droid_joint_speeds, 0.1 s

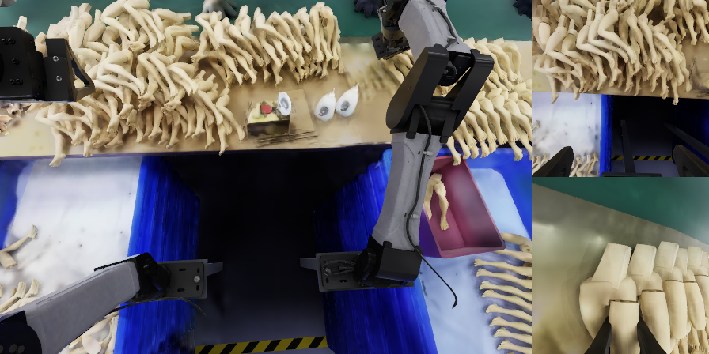R joints -10 153 141 -49 25 -27, 593 -415 46, 34 -50 -80, 6 -84 55, 20. L joints 13 77 99 -85 6 10, 272 278 304, 45 1 -90, 3 -100 0, 92. Camera 39 2 571, 32 -3 -95, -5 -100 2

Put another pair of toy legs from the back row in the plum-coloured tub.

[0.03, -0.42, -0.09, -0.34, 0.02, 0.06, 0.91, 0.00, 0.00, 0.00, 0.00, 0.00, 0.00, 0.00]
